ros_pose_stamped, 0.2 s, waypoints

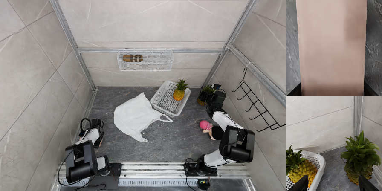R 472 -414 233, 94 -14 -30, -21 -96 -20, 75. L 179 413 14, 5 35 -93, 99 -15 0, 68. Camera -120 68 897, 65 0 -76, 0 -100 1
right_pose: {position: {x: 0.4721, y: -0.4141, z: 0.2330}, orientation: {x: -0.792, y: 0.147, z: -0.592, w: 0.019}}
right_gripper: {position: 0.0752}
left_pose: {position: {x: 0.1790, y: 0.4134, z: 0.0143}, orientation: {x: -0.745, y: -0.641, z: -0.138, w: 0.119}}
left_gripper: {position: 0.0683}

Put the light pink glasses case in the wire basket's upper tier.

right_pose: {position: {x: 0.4604, y: -0.3349, z: 0.2467}, orientation: {x: -0.774, y: 0.155, z: -0.580, w: 0.201}}
right_gripper: {position: 0.0762}
left_pose: {position: {x: 0.1777, y: 0.4099, z: 0.0266}, orientation: {x: -0.751, y: -0.637, z: -0.127, w: 0.116}}
left_gripper: {position: 0.0271}
